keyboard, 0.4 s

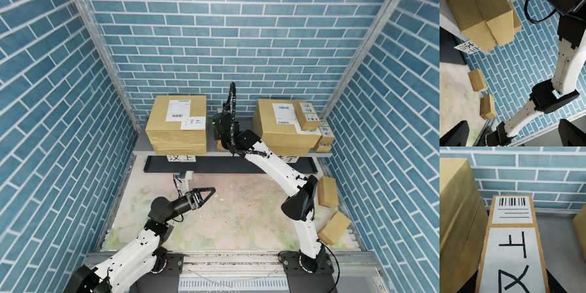R 32 551 581, -5 43 90, 100 -1 7, 56. L -17 622 302, 90 -16 40, 3 -91 -41, 87. Camera 881, 1 77 64, 100 -2 0

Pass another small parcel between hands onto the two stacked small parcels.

R> d1 r1 s1 x40 L> w1
